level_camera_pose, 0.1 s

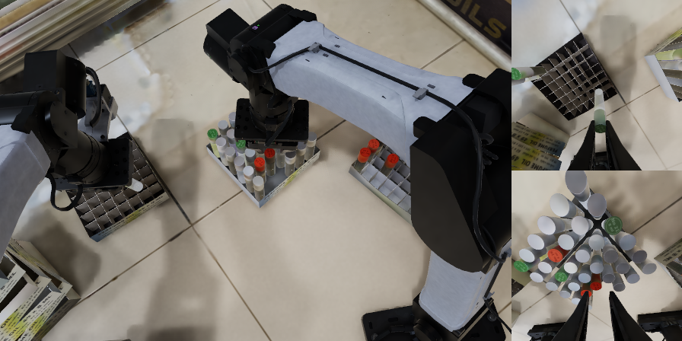R -6 596 297, -1 100 1, 100 2 -6, 29. L -241 578 241, 3 98 17, 100 -4 4, 15. Camera 705, -5 92 39, 100 5 0
R499649324499600501600502494029 L440645310503598517600496504015

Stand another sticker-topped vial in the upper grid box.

R498650324500600502600500493029 L440643312505597522600494502010
